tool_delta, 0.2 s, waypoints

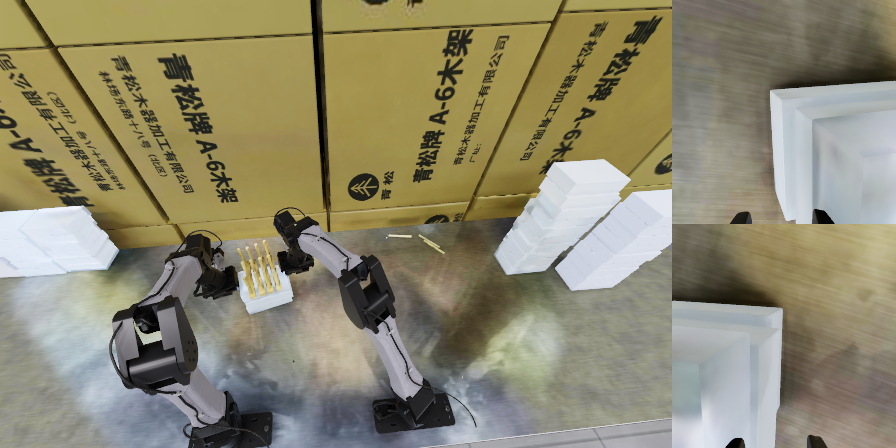R -162 754 491, -28 95 10, 91 23 35, 30. L -342 760 432, 18 95 25, 93 -25 28, 30. Camera 864, -2 73 68, 100 2 0

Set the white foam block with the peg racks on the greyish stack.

R498470508511500493501 L490523505488499503500
